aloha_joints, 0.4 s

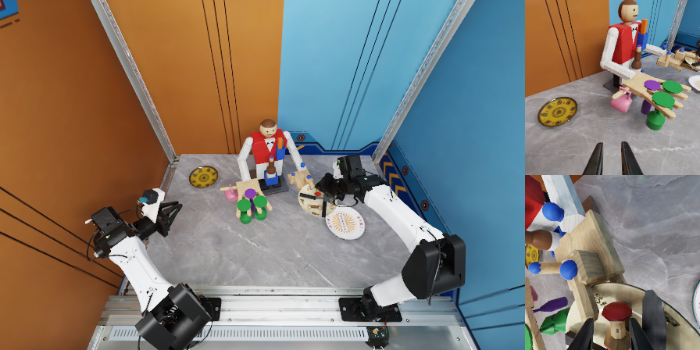R joints 14 87 74 -38 -13 39, 385 -167 200, 53 37 -77, -19 -83 -53, 31. L joints 48 59 54 -57 74 61, 250 339 286, 80 -55 -24, -57 -82 -1, 17. Camera -123 55 885, 64 1 -77, 0 -100 -1
[0.838, 1.028, 0.950, -0.987, 1.298, 1.059, 0.18, 0.250, 1.511, 1.291, -0.663, -0.235, 0.686, 0.33]

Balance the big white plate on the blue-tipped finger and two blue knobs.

[0.838, 1.028, 0.950, -0.987, 1.298, 1.059, 0.17, 0.239, 1.502, 1.319, -0.712, -0.248, 0.672, 0.32]
